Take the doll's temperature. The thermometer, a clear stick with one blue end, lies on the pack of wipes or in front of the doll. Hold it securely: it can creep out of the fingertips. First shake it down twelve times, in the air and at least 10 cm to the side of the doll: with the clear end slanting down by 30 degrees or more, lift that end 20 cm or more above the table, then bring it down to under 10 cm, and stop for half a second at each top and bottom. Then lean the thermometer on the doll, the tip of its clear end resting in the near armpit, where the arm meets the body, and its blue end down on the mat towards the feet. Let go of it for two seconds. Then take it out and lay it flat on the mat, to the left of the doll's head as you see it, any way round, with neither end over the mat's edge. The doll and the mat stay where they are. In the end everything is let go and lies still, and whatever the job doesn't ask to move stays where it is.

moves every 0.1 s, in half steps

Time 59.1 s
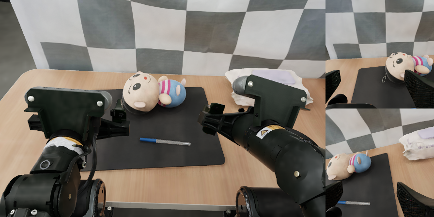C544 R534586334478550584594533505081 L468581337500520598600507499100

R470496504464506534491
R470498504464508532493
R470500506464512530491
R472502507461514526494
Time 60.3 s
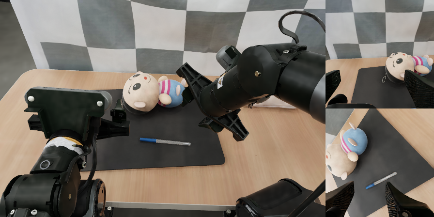C544 R518589336469583547568554449046 L468581337500520598600507499100

R468520508462528504491
R468522508462528502494
R468524508464530498500
R466526508464530496500
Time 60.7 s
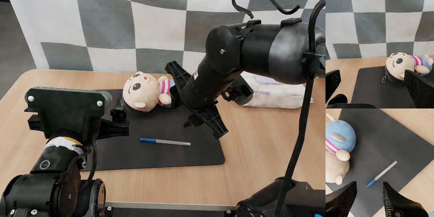C544 R512593338475591531557540428039 L468581337500520598600507499100

R466530506466534492500
R466532504467534490500
R470532504471534488500
R474530501475530487500
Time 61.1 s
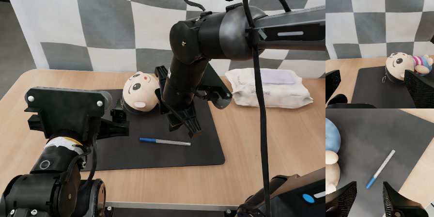C544 R506598339484597519543524413039 L468581337500520598600507499100

R480526501479524487500
R486522499485520489500
R490518499489516489500
R492516498491512490500
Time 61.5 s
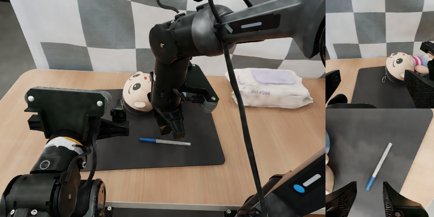C544 R502602339490599512533515407039 L468581337500520598600507499100

R492514498491512490500
R494514498491510490500
R494514498491510490500
R496510498494508492500
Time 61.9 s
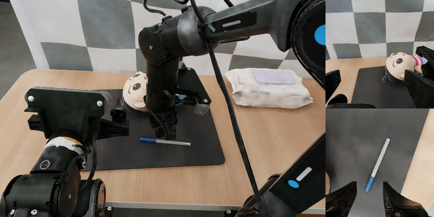C544 R500604339494599509528510405039 L468581337500520598600507499100

R500506498496504494500
R504502498
R504500498
R504500498
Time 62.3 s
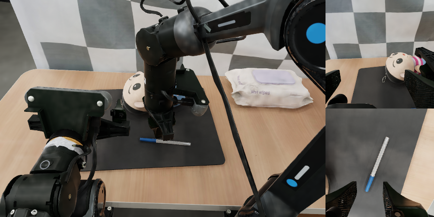C544 R500604339495600508527509404039 L468581337500520598600507499100

R504500498
R504500500
hold
hold
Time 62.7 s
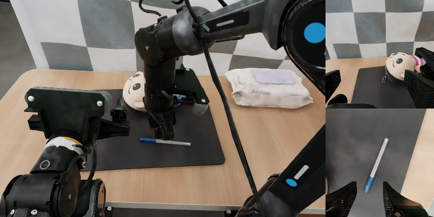C544 R500604339496600507527508404039 L468581337500520598600507499100

hold
hold
R500522500
R498540500500498498500
R496550500
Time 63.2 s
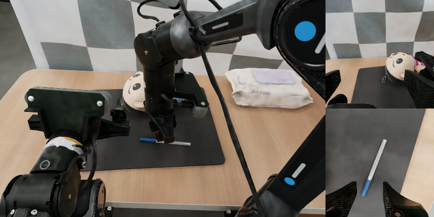C544 R501608339498600506528506404039 L468581337500520598600507499100

R496542502
R496534504
R496530504
R498528502
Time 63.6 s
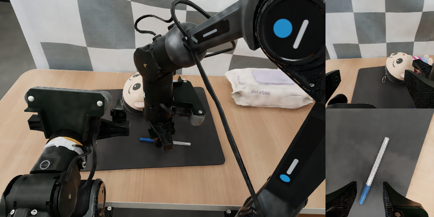C544 R501613339498600506528506404039 L468581337500520598600507499100

R498524502
R498518502
R498516502
R498518502
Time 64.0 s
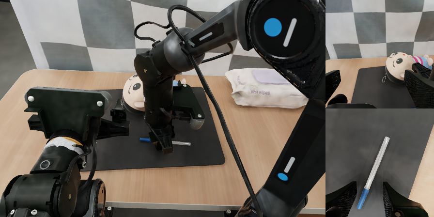C544 R501616339498600506528506404039 L468581337500520598600507499100

R498520502
R498516502
R498510502
R498508500
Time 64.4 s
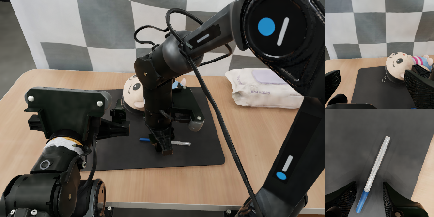C544 R500617339498600506528506404039 L468581337500520598600507499100

R498508500
R498508500
R500508500
R498508500
R498506500
R500506500
R500508500
R498508500
R498508500
R498506500
R498506500
R498506500500500500461
R500506500500500500461
R500506502500500500477
